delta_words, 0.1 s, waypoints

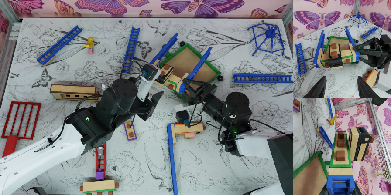R 121 724 359, -68 15 72, 4 -97 24, 31. L 16 653 313, 58 48 66, 76 -1 -65, 53. Camera 866, 0 92 40, 100 0 0

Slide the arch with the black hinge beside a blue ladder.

R down 2 near 2 tipaway 0 close 31 L right 4 down 10 away 26 tipnear 2 ccw 9 tipright 4 open 1
